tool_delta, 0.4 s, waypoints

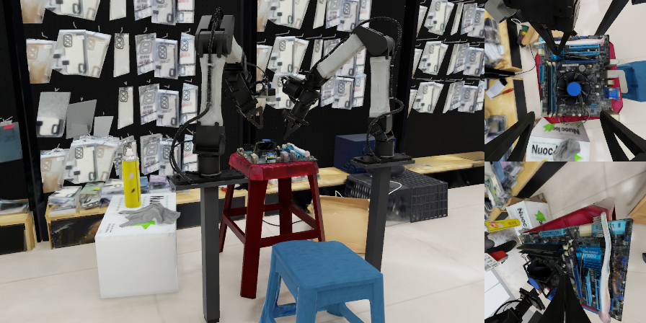R 166 271 1462, -47 88 0, 88 47 1, 0. L 52 211 1409, 45 88 15, 23 4 -97, 94. Camera 784, 0 25 97, 100 -1 0

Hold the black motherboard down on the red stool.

R498500502500499500500 L504508516495502497500
